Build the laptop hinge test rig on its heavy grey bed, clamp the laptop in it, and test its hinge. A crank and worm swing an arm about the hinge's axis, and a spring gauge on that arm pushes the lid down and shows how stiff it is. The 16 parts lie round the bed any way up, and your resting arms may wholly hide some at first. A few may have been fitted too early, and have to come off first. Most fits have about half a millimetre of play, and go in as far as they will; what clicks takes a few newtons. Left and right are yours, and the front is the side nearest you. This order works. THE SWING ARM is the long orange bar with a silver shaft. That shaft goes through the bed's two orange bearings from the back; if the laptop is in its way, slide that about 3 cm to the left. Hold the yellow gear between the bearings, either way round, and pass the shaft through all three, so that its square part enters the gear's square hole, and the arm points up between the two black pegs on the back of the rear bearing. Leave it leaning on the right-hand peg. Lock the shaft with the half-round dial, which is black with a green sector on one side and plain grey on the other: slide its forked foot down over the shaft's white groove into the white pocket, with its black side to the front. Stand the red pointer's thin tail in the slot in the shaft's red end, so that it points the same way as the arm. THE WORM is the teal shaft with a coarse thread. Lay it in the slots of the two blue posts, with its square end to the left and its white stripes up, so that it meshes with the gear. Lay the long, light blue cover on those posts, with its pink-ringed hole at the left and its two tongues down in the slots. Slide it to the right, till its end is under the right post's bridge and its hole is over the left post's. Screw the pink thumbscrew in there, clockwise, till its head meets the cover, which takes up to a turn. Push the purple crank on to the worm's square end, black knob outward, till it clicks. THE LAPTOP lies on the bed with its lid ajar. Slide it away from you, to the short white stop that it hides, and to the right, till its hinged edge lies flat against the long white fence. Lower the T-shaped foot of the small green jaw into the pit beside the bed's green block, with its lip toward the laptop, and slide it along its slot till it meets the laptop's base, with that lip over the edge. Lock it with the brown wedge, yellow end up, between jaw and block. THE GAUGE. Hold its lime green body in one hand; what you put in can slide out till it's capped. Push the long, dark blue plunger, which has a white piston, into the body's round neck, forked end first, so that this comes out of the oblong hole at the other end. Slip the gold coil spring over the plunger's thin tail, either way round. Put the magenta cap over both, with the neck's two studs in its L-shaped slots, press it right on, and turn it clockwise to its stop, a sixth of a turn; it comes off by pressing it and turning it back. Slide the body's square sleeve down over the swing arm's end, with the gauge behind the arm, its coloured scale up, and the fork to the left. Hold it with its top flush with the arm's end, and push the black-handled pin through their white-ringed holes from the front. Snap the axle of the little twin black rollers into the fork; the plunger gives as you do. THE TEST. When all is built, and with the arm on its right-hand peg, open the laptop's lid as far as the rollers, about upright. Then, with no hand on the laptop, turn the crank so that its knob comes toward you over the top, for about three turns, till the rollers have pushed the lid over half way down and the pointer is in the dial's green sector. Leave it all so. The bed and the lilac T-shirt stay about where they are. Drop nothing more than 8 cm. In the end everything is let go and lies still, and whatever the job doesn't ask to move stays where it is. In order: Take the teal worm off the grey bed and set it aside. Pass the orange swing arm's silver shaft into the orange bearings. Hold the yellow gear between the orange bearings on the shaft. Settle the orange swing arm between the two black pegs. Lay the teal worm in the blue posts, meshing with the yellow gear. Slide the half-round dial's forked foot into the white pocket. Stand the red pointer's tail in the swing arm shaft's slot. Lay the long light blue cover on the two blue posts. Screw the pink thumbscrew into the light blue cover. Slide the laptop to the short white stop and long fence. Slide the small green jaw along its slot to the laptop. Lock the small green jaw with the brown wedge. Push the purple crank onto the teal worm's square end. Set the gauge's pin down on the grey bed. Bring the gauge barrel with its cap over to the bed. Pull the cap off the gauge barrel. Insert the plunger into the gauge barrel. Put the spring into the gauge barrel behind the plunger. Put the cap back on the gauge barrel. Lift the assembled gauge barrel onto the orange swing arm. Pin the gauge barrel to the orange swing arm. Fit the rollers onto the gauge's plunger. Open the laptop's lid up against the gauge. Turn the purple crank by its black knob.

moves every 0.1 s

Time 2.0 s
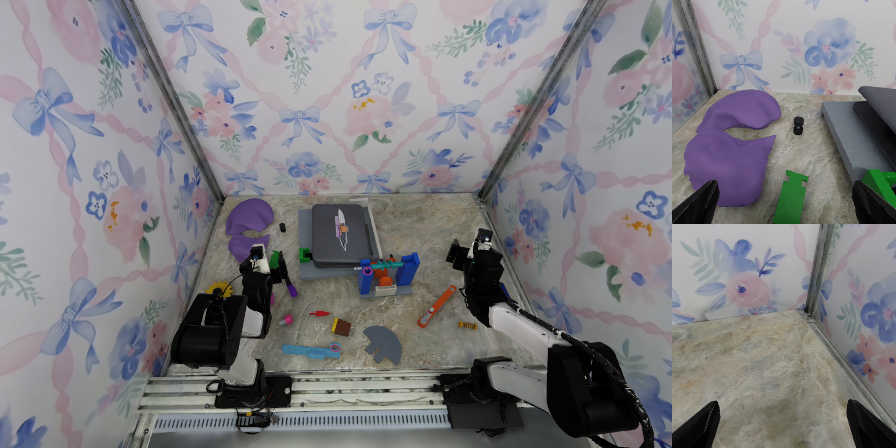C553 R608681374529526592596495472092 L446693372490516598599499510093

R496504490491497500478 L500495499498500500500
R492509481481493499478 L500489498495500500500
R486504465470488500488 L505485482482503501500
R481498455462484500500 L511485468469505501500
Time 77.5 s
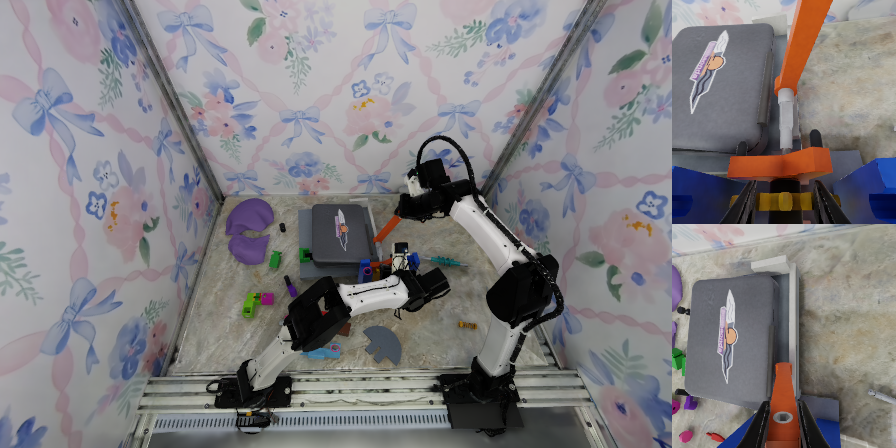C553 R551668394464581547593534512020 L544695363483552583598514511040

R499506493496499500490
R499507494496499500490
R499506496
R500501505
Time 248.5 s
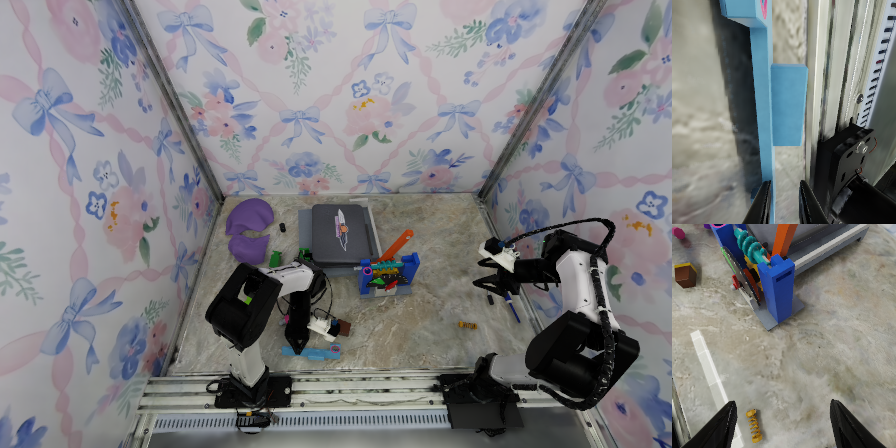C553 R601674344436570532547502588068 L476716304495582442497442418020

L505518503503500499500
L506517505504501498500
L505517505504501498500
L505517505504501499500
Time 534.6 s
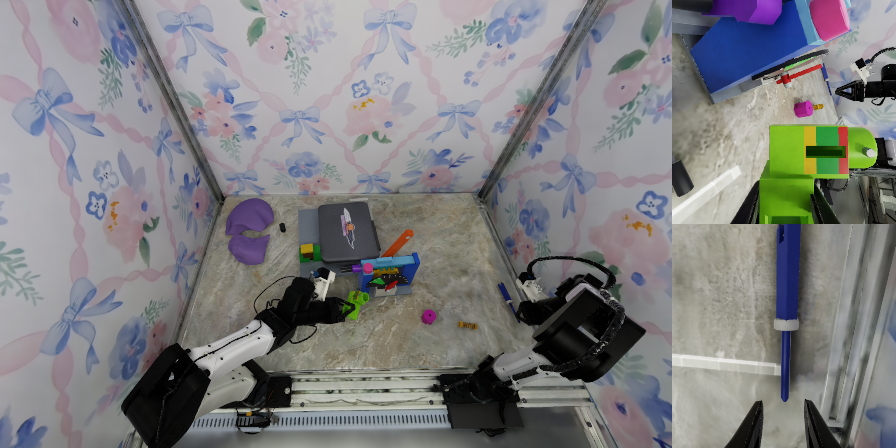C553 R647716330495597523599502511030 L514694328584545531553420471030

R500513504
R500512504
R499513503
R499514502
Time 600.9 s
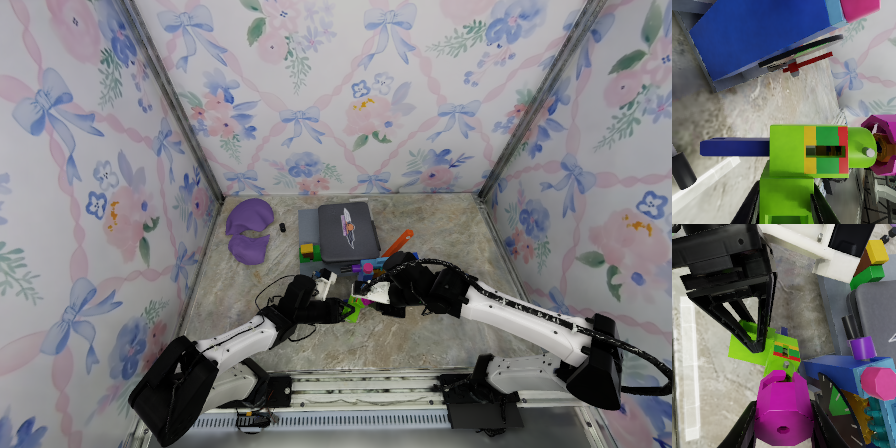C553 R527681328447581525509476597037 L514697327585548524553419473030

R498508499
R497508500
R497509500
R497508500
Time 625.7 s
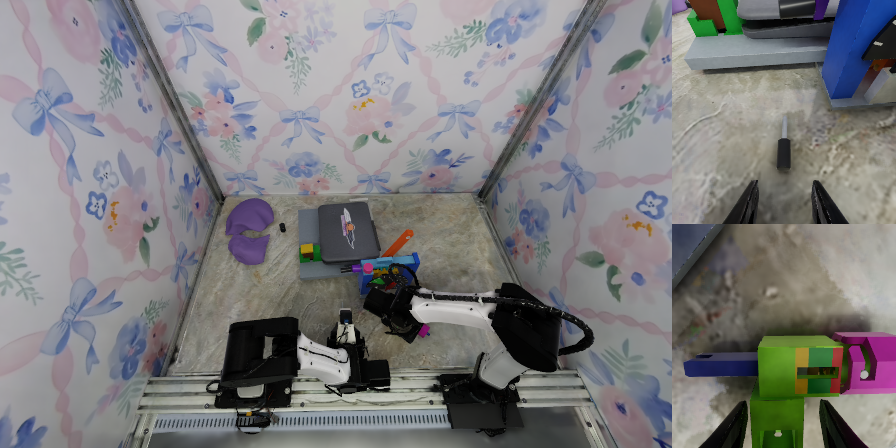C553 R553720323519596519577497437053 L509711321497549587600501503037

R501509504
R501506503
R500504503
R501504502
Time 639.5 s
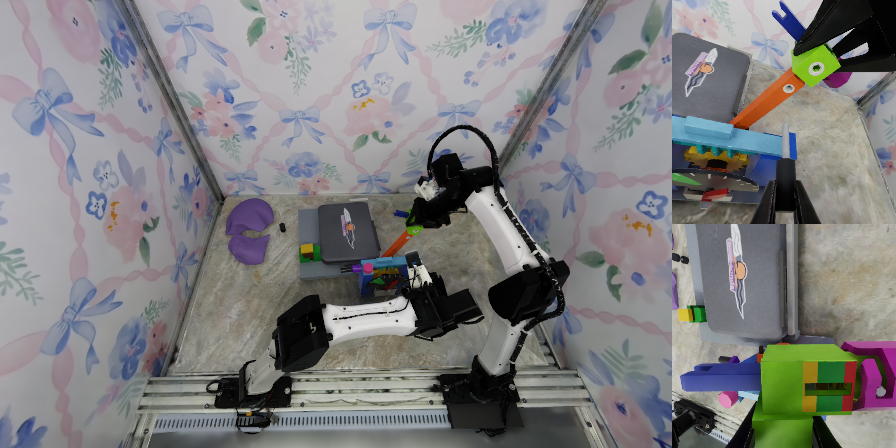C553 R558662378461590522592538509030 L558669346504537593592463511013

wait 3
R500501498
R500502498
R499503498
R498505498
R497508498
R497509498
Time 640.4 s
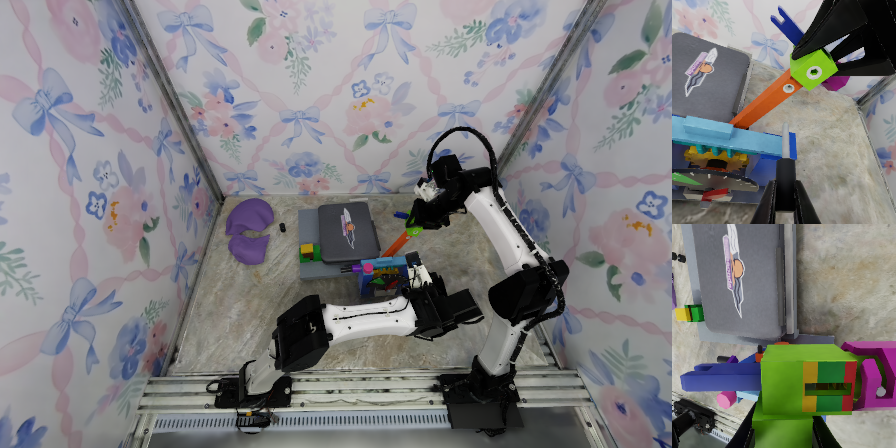C553 R558664378461590521592538508030 L558669346504537593592463511013

R495508499
R495508499
R495509498
R495509498
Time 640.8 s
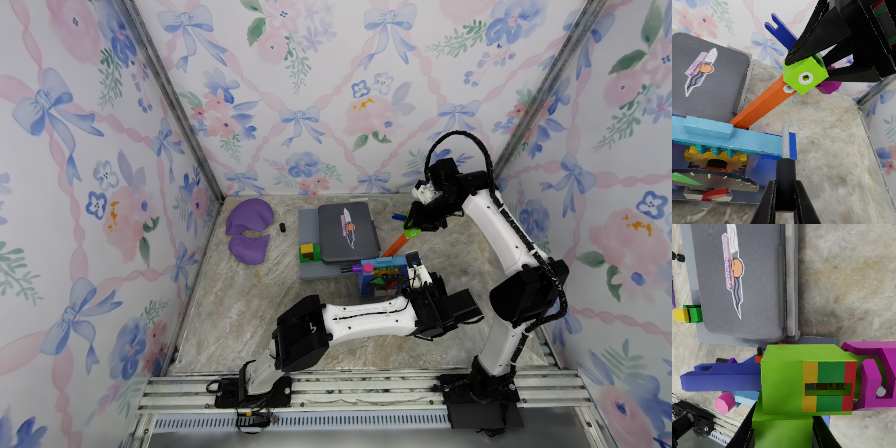C553 R557666378461590521592538509030 L558669346504537593592463511013

R496507498
R496508498
R496509498
R496508498
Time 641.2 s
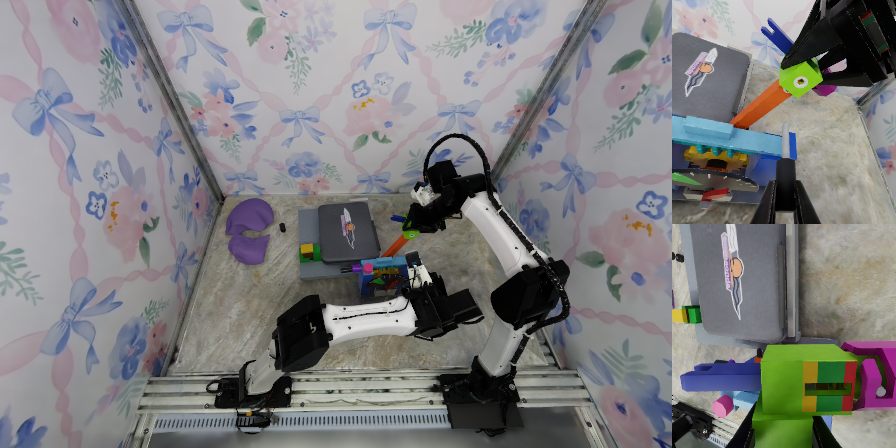C553 R556668378461589522592538509030 L558669346504537593592463511013

R496508498
R496509498
R496508498
R497506498
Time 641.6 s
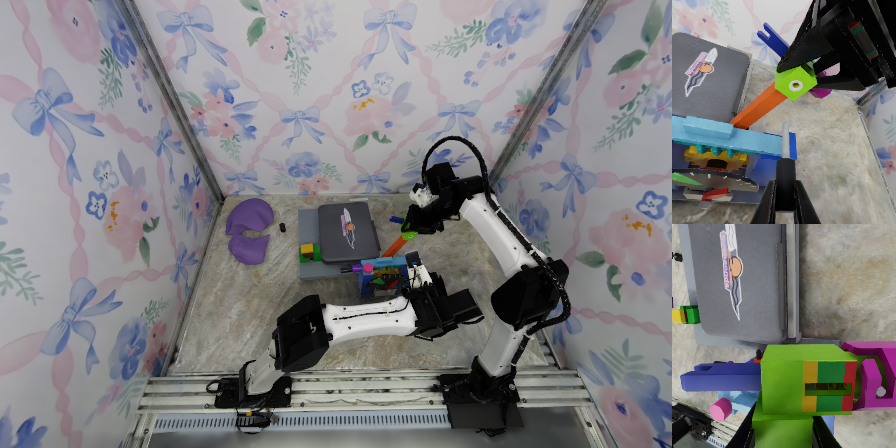C553 R556669378461589522592538509030 L558669346504537593592463511013

R498504498
R498504498
R498504498
R498504498
R499503498
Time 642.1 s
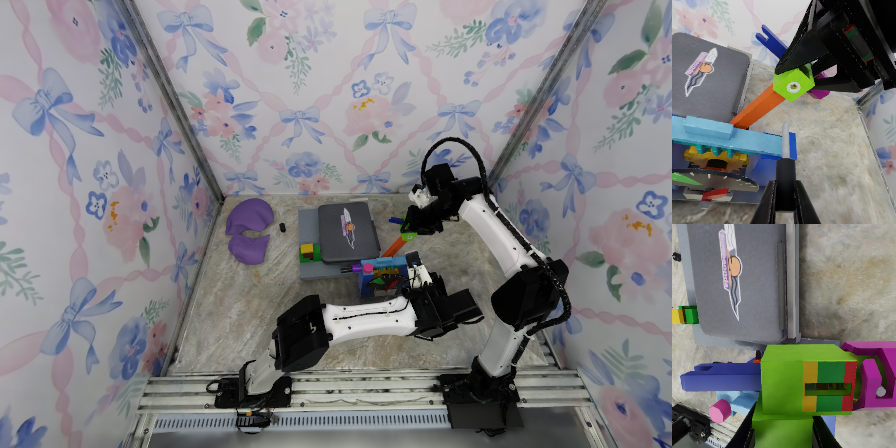C553 R555670378461590522592538509030 L558669346504537593592463511013

R499502498
hold
hold
R500499498
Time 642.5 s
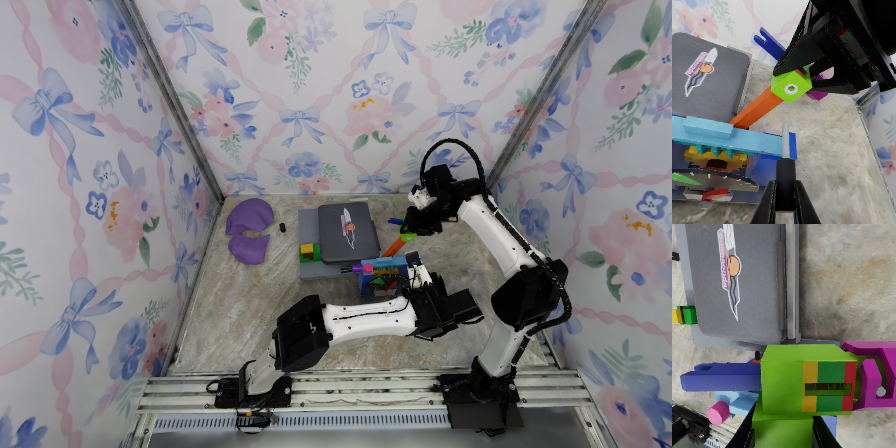C553 R555670377461590522592537509030 L558669346504537593592463511013

R501499498
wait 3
R500500499 L501499503
L500499506
R499501499 L501498511
R499502499 L501497515500501499490
R499502500 L502497512
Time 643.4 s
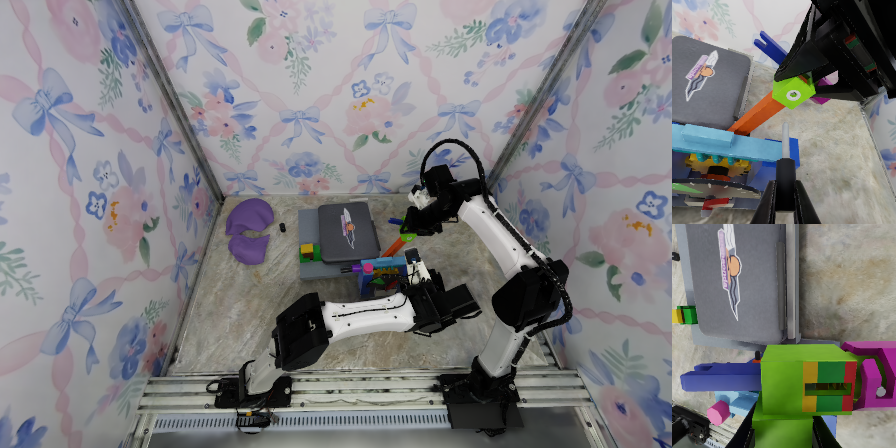C553 R555670377461589522592538509030 L558669349503538593593465511013

R499502500 L503497511
R499502499 L504496509500501497490
R499502499 L503496510500501497490
R499502500 L503496509500501497490
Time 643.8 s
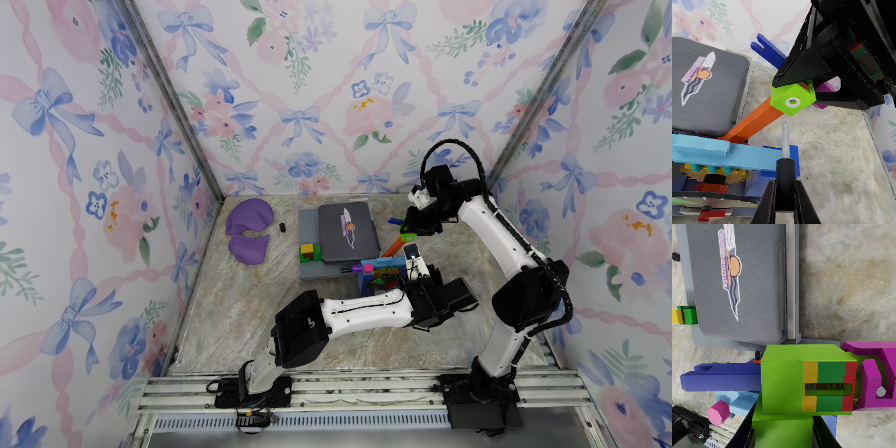C553 R555670377461589522592538509030 L558669351504538592593465510013

R499502500 L503496509501501497490
R499502500 L503496509501501497490
R499502500 L502496507
R499502500 L502495507500500497490
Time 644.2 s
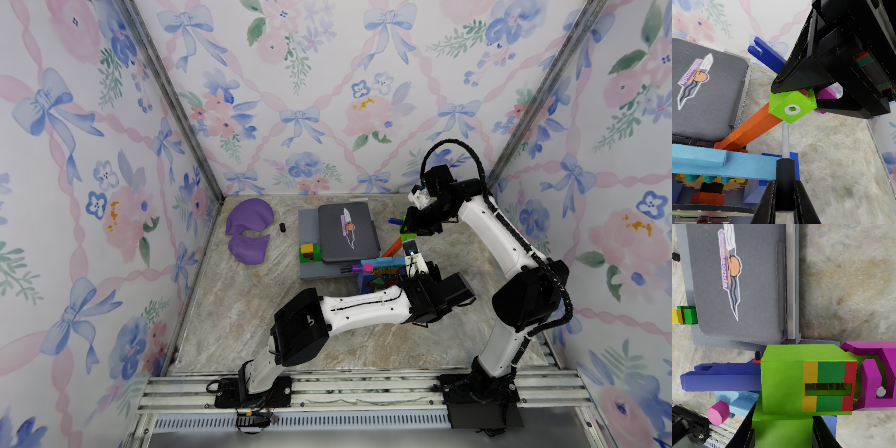C553 R555670377461589522592538509030 L558669354504538592593465510013

R499502500 L502495506500500497490
L503495504500500497490
L503495503501500497490
R500502500 L503494502501500497490
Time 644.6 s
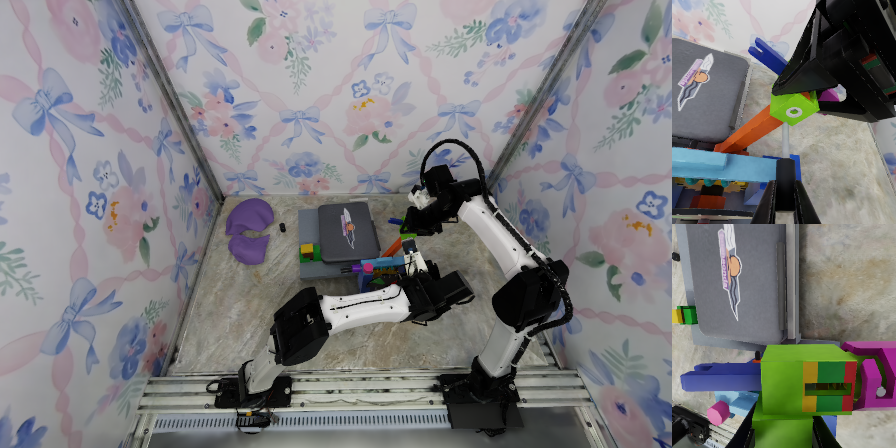C553 R555670377461589522592538509030 L557669354504539592593466510013

L504494502501500497490
L503494502501500497490
L503494502501500497490
L503495502501500497490
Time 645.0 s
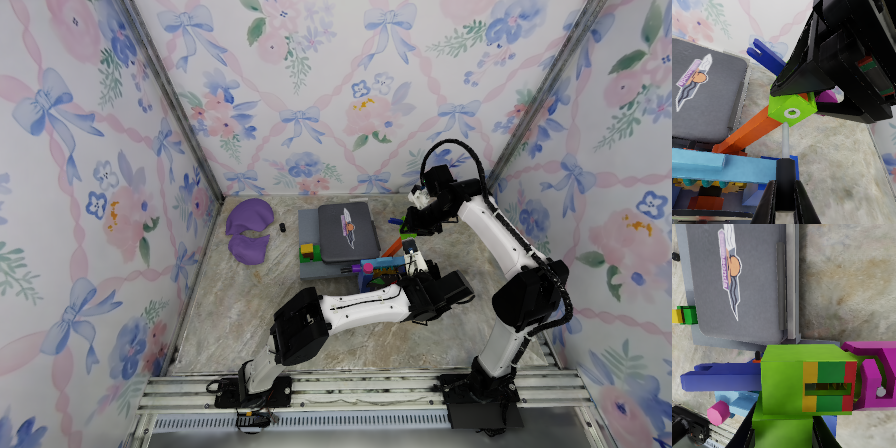C553 R555670377461589522592538509030 L558669355505538592593465510013

L502496502
L502497501
L501498500
hold
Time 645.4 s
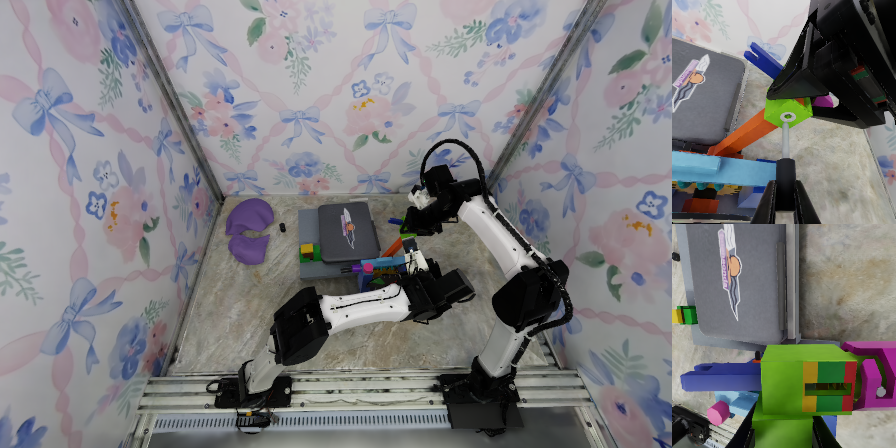C553 R555670377461589522592538509030 L558668355505537593592463510013

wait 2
R499503500
R498504500
R498504500
R498504500
R499503500
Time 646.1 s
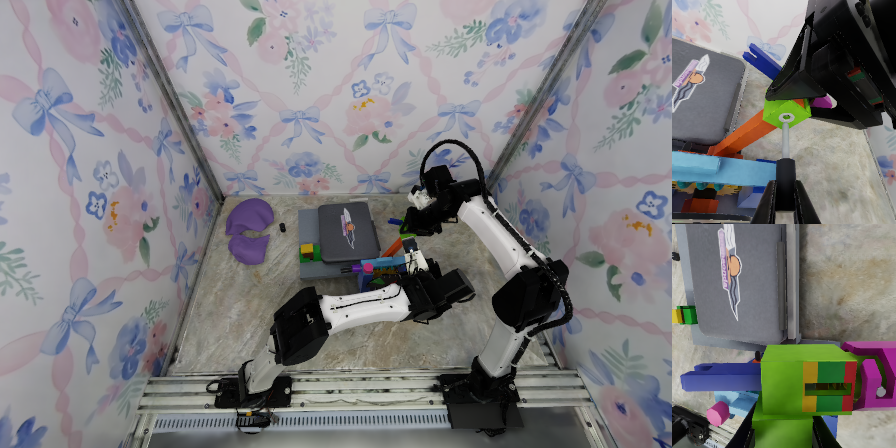C553 R555671377461589522592538509030 L558668355505537593592463510013

R499503500
R499503500
R499503500
R499502500
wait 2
L500500501
L499500502
L500500503
L500500504
L499500505
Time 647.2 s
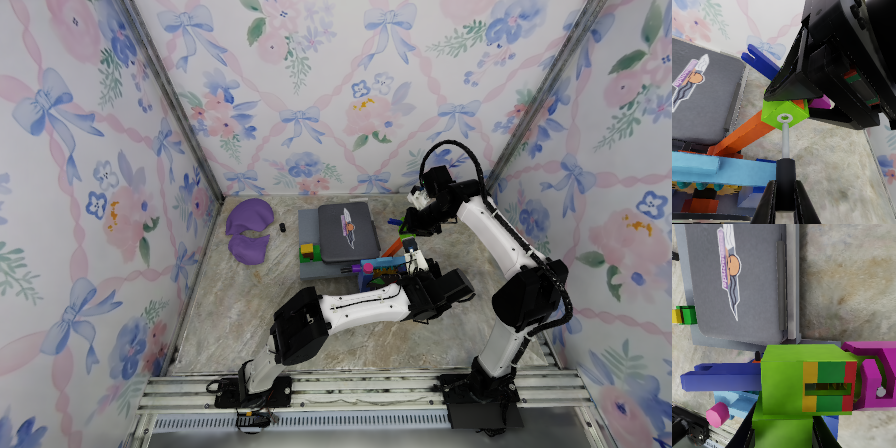C553 R555671377461589522592538509030 L558668355506538592592463509013

L499500506
L500500507
L500500508
L500500509
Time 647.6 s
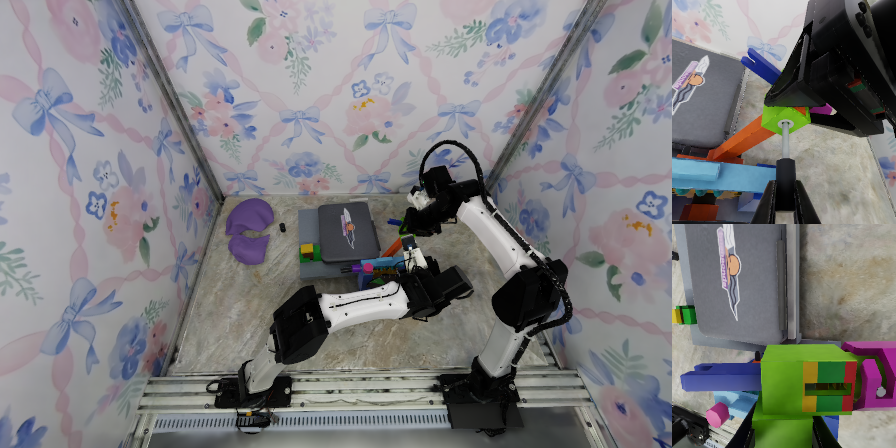C553 R554671377461590522592538509030 L558668357505538592592463510013

L500500509
L500500510
L500500512
L500499510
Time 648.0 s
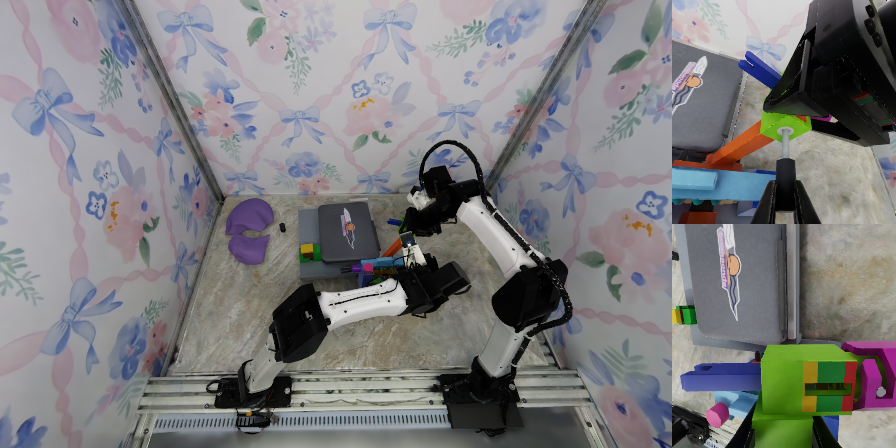C553 R554671377461590522592538509030 L557668359506538592592463509013

L500499510
L500500511
L500500512
L500500514
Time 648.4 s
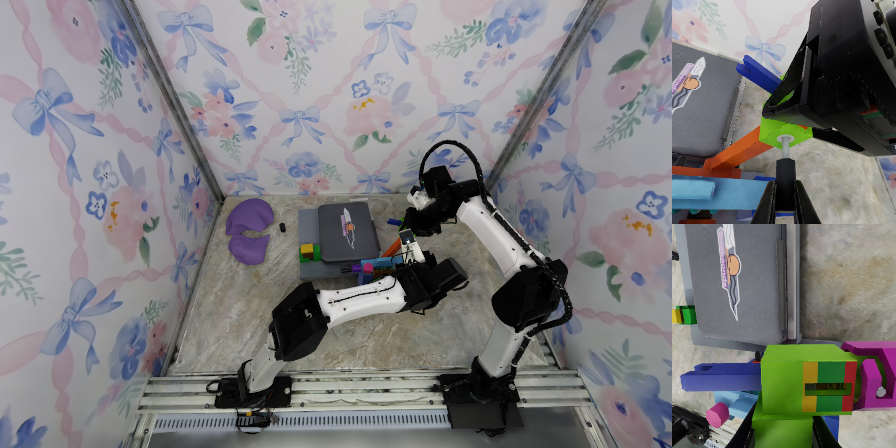C553 R554671377461590522592538509030 L557668361507539592593463509013

L500500511
L500500512
L500500513
L500500514
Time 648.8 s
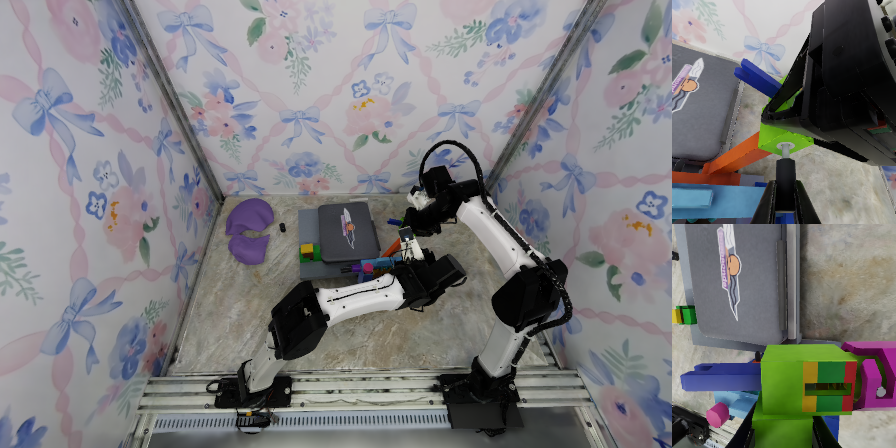C553 R554671377461589522592538509030 L557668362507539592593464508013

L500500514
L500500514502498499490
L501500513502498499490
L501500512502497498490
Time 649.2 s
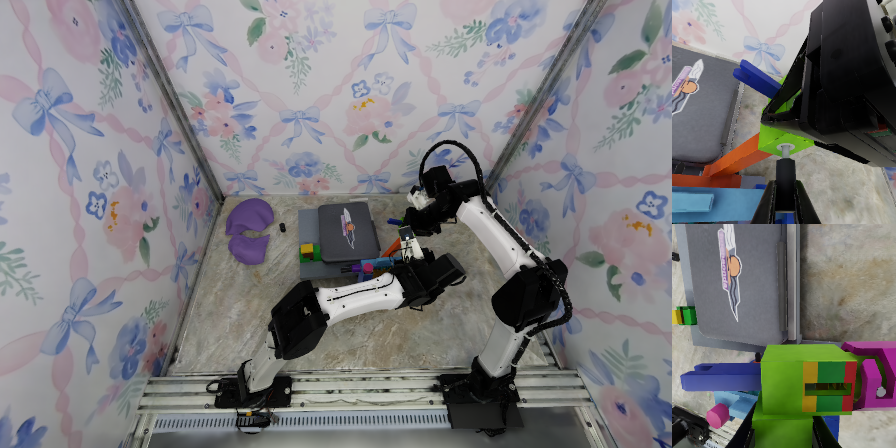C553 R554671378461589523592538509030 L557668363507540592593465508013

L501500512502497498490
L501500512502497498490
L501500512502497498490
L501500512502497498490
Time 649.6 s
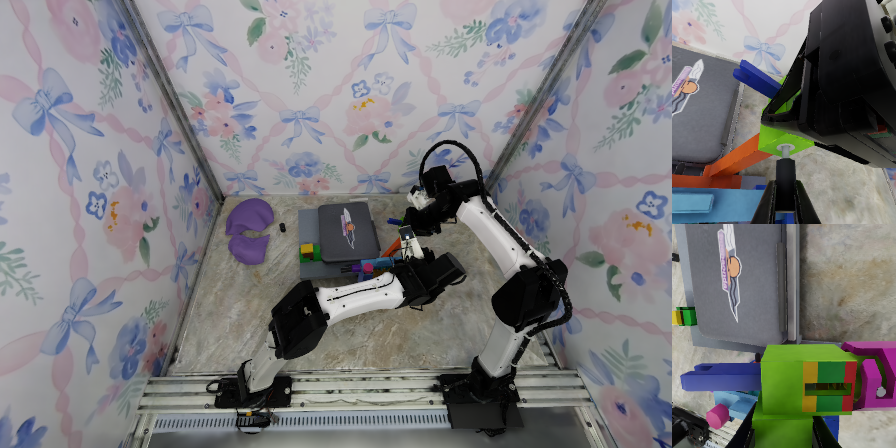C553 R554671378461589523592538509030 L557668363507540591593465508013

L500500500500500500490
hold
hold
hold
R500500499499499500514
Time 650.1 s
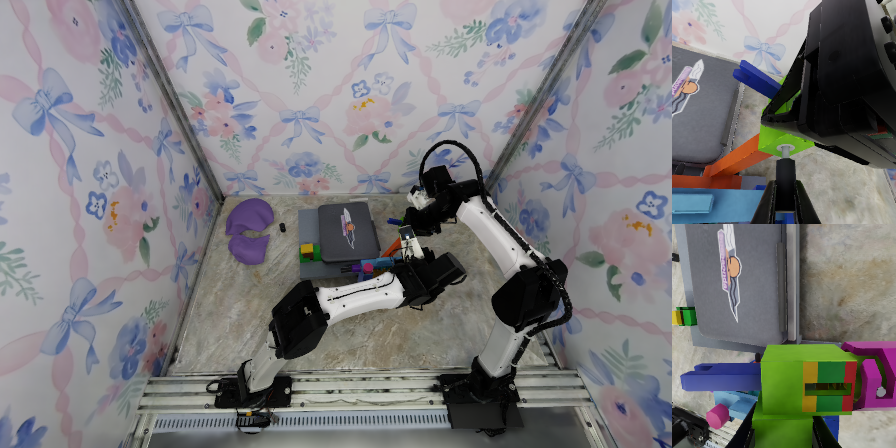C553 R554671378461589522592538509031 L557668363507540591593465508013

R500500499499499500514
R500500500500499500511
R500498506
R500497507504500500500
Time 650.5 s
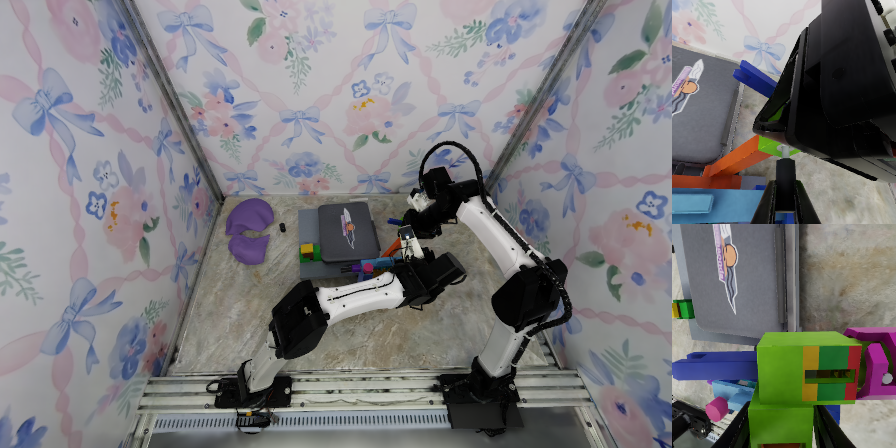C553 R555672375461590519592538508042 L557668363507540591593465508013

R500498507504500500500
R500498507503500500500
R500498507503500500500
R500498505
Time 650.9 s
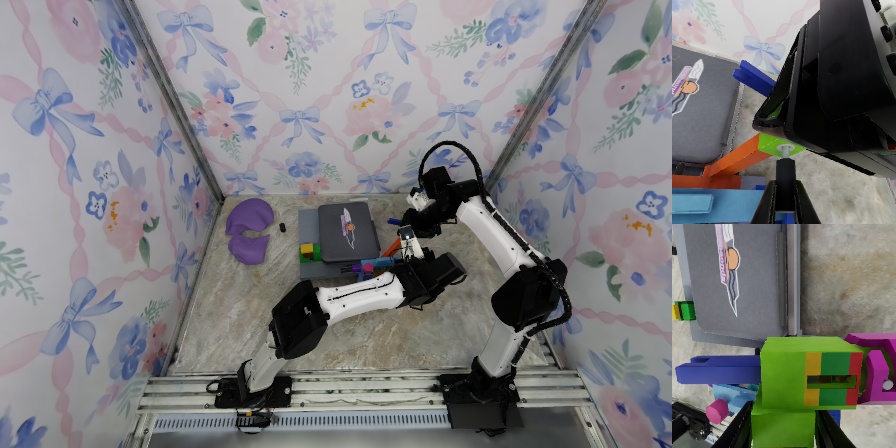C553 R554672376461590520592538509042 L557668363507540591593465508013

R501498504
R501498503
R501499502
hold
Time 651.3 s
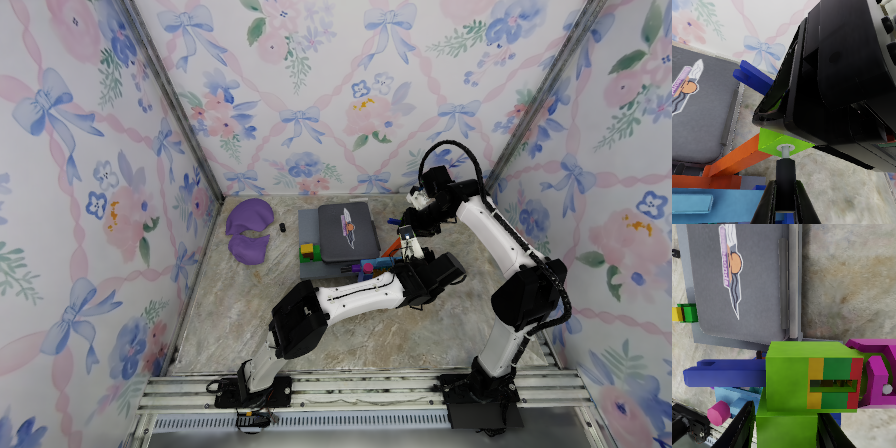C553 R554671377461589521592538510042 L557668363507540591593465508013

hold
hold
R504497500
R507493499
R509487496
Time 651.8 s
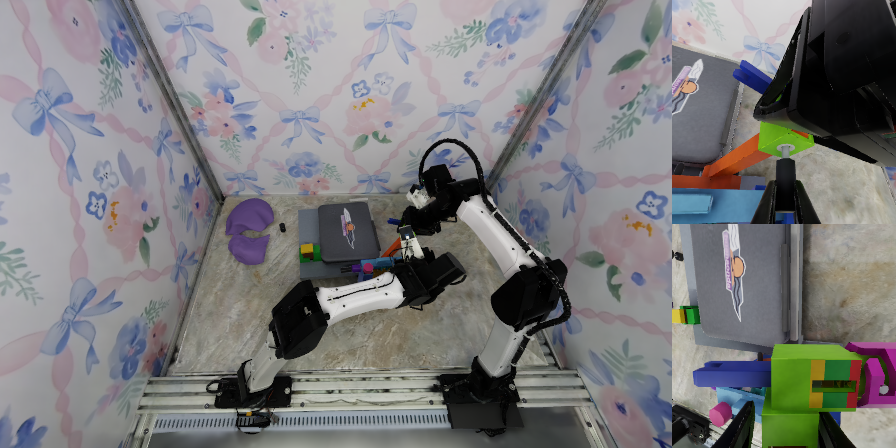C553 R554670378460589523592538511042 L557668363507540591593465508013

R510483492
R512484490
R511486489497501500500
R509492488496501500500
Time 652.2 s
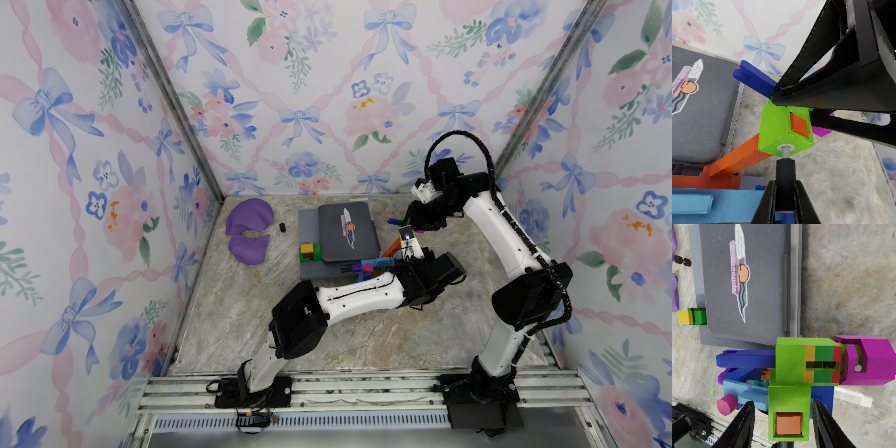C553 R556664378461589524592538511042 L557668363507540591593465508013

R507494488496500500500
R505495490496500500500
R504496492
R503499493
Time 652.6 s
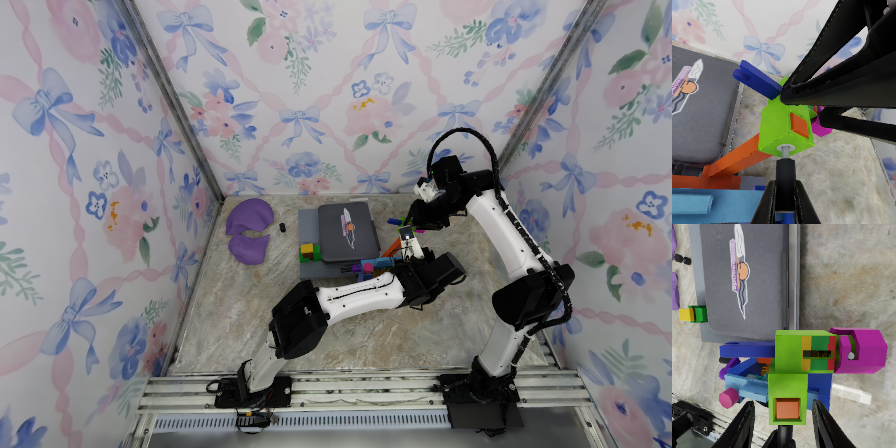C553 R557662377461589524592538511042 L557668363507540591593465508013

R502502493497500500500
R502503494497500500500
R502503494
R502502494
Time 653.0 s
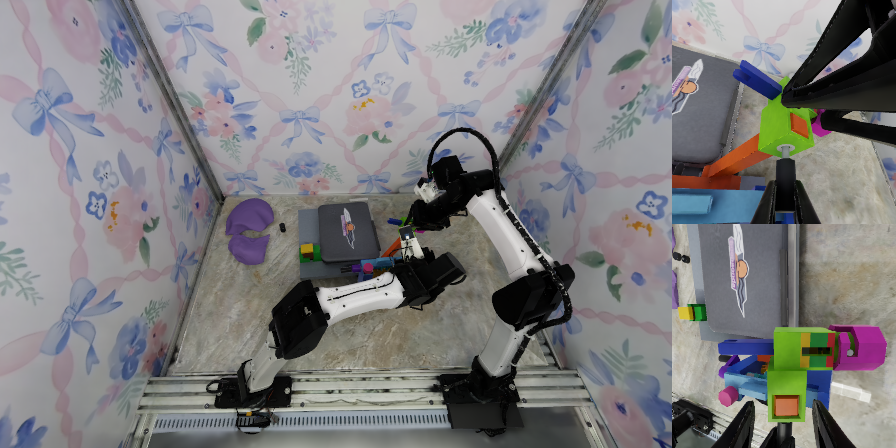C553 R558662376461589523592537510042 L557668363507540591593465508013

R501502495
R501502496
R500501497
R500500498
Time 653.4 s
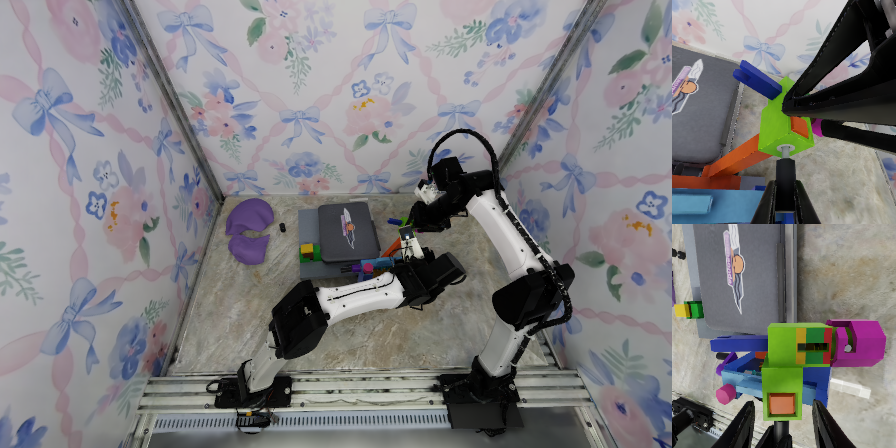C553 R558663375462590521592537509042 L557668363507540591593465508013

R499498499
R499498499
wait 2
R500498500
R500498500
R500498500
R500498500
R500498500
R500498500
hold
R500498500
hold
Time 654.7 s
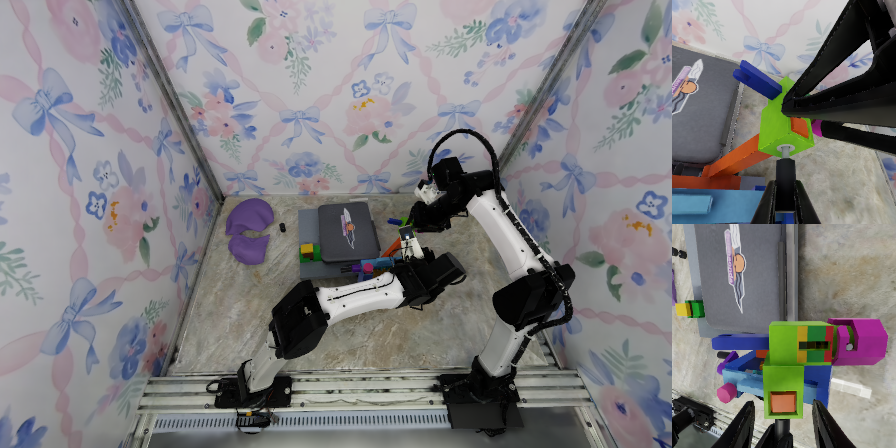C553 R558663375461590521592538509042 L557668363507540591593465508013

L496499505502497500490
L493497509504494500490
L490495515504493500490
L486494520505491500490
L486493521505491499490
L487494522505491499490
L487494523505492500490
L487494523505492500490
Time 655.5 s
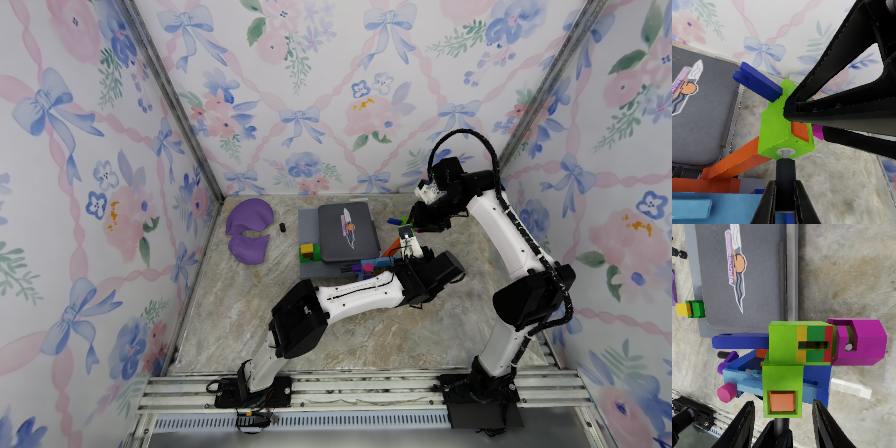C553 R558663375461590521592538509042 L557668364507540591593464508013

L487494523505492500490
L487494523505492500490
L487494523505492500490
L487494523505491499490
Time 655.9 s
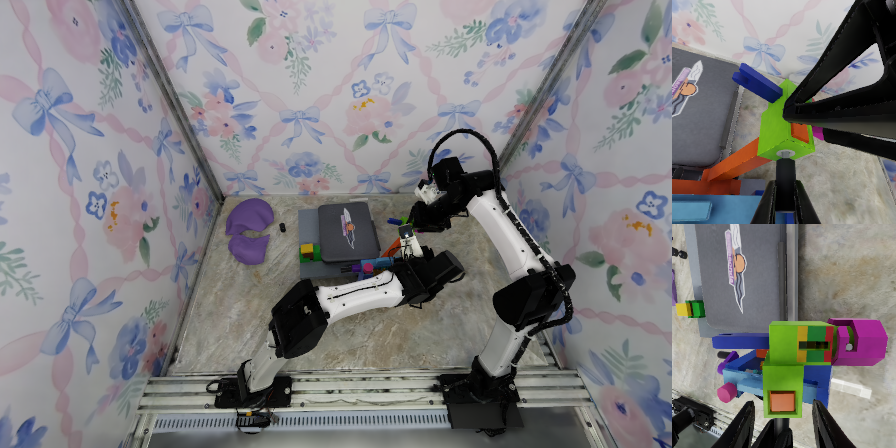C553 R558663375461590521592538509042 L557668364507540591593465508013

L487494522505491499490
L487494523505491499490
L487494522505491499490
L487494522505491499490
L487493522505491499490
L487494523505491499490
L492495515504493499490
L497497507503496500490
L492495513504493499490
L487494520505491499490
L487494521505491499490
L487494521505491499490
L487494521505491499490
L487494521505491499490
L487494522505491499490
L487494523505491499490
L487494523505491499490
L487493522505491499490
L487494522505491499490
L487493522505491499490
L487494522505491499490
L487493522505491499490
L487494523505491499490
L487493522505491499490
L497495513504495498490
L506497503502499497490
L498502510502496499490
L490508517502494502490
L485505519503492503490
L480503521504490504490
L480495522506489502490
L479487523507488500490
L484483521508489497490
L490479519508491495490
L494485517507493495490
L498490516505495495490
L495498517503494498490
L492506518502494501490
L487505520502493502490
L482506522503491504490
L486499521504492502490
L489493520505492499490
L489493520505492499490
L489494520505492499490
L489494520505492499490
L489494520505492499490
L489494520505492499490
L489494520505492499490
L489494520505492499490
L489494520505492499490
L487496522505491500490
L484499525504490501490
L484502525504491501490
L484504524503491502490
L484504524504490502490
L483503525504490501490
L483503525504490501490
L484503524504490502490
L485503523504491501490
L486502521504491501490
L486503521504491501490
L486504521504491502490
L486504521504491502490
L486503521504491502490
L486504521504491502490
L486504521503491502490
L486504521503491502490
L486504521503492502490
L486503520503492502490
L487504519503492502490
L487504517503492503490
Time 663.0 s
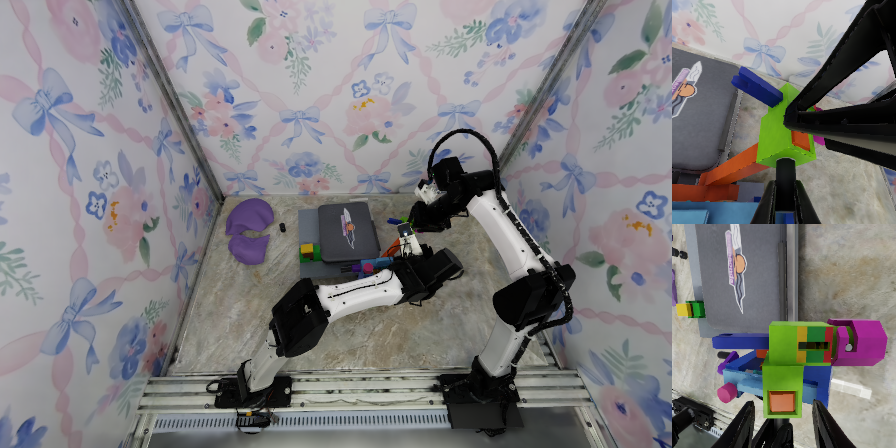C553 R558663375461590521592538509042 L557668366507540592593464509013

L487504516503492503490
L490503513503494502490
L492503510502495502490
L494503508502496502490
L494503508502496502490
L496502506501497501490
L498502503
L499502501501498501490
L501501499500499500490
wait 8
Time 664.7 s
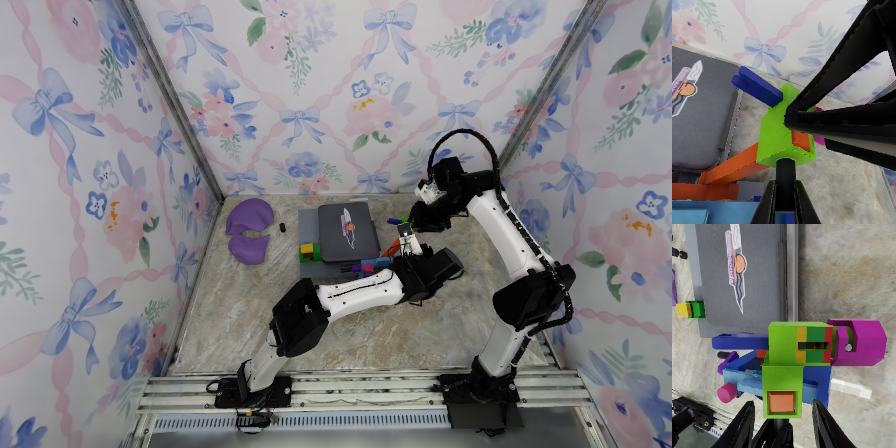C553 R558663375461590521592538509042 L557668366507540591593463509013

hold
hold
hold
L500501500501500501520
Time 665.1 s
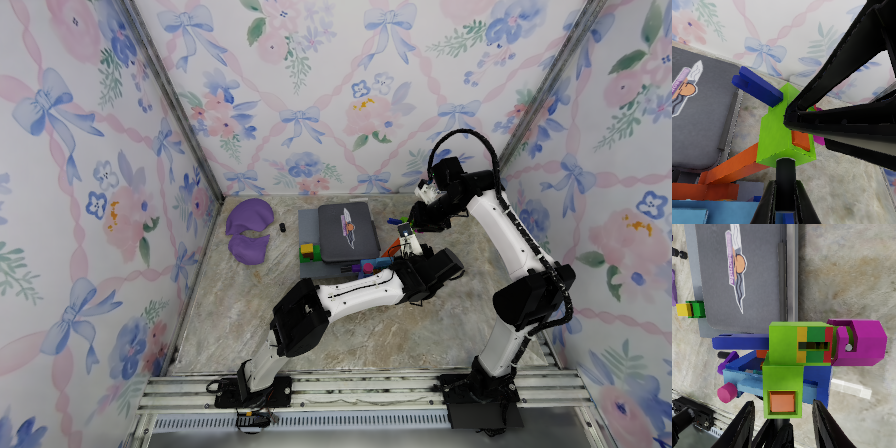C553 R558663375461590521592538509042 L557668366506540592593464509014

L500501500501500500520
L501501500500500500517
L503504498
L504506498498503501500
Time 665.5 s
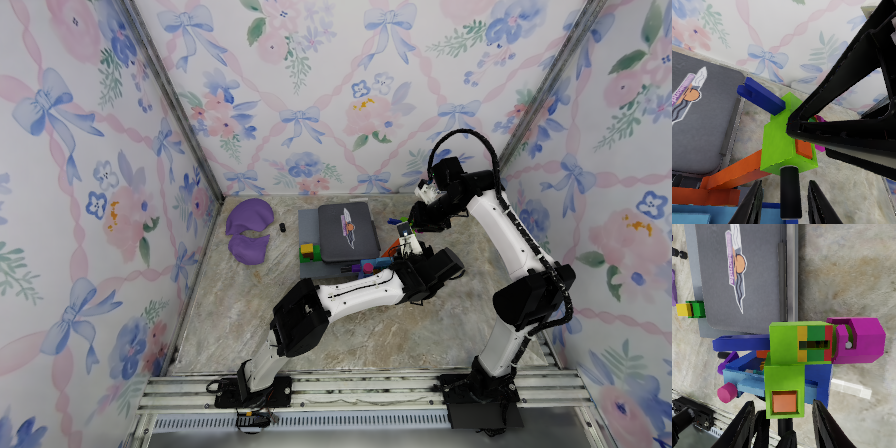C553 R558663375461590521592538509042 L556667366504537593592463511032

L503506498498503501500
L503506498498503501500
L503506498498503501500
L503506498498502501500
L502506498
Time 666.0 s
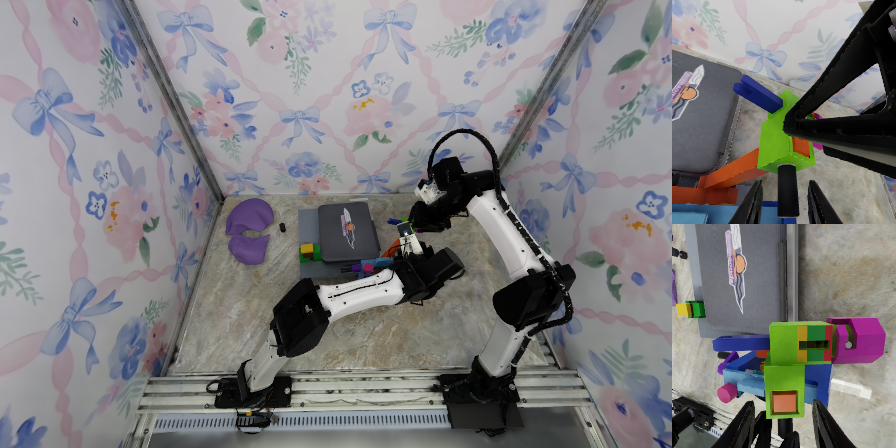C553 R558663375461590521592538509042 L556667366506538592592463510032

L501505499
L500505500
L499504500
L499504499
